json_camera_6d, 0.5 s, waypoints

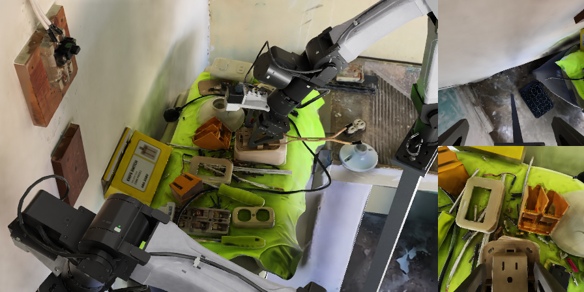R 70 -29 1396, -56 58 60, -7 -75 66, 53. L -204 200 889, -36 40 84, 54 -64 54, 92. Camera 1092, 0 -67 -74
{"right": {"position": [0.070, -0.029, 1.396], "rotation": [-0.828, -0.328, -0.454, -0.068, -0.746, 0.662], "gripper": 0.053}, "left": {"position": [-0.204, 0.200, 0.889], "rotation": [-0.761, -0.649, -0.018, 0.537, -0.645, 0.545], "gripper": 0.092}}

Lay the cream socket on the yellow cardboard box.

{"right": {"position": [0.071, -0.026, 1.399], "rotation": [-0.836, -0.319, -0.446, -0.068, -0.747, 0.661], "gripper": 0.049}, "left": {"position": [-0.204, 0.200, 0.889], "rotation": [-0.761, -0.649, -0.018, 0.537, -0.645, 0.544], "gripper": 0.092}}
